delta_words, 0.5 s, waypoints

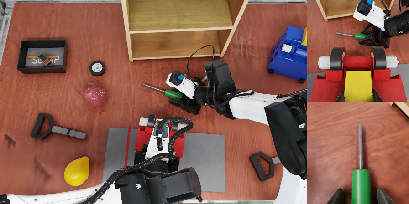R 74 842 361, -71 64 28, 37 0 93, 45. L 19 708 175, 13 61 78, 99 0 -16, 30. Camera 855, 0 93 37, 100 0 0

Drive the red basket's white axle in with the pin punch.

R right 1 down 1 tipaway 0 close 43 L right 0 tipaway 0 close 30
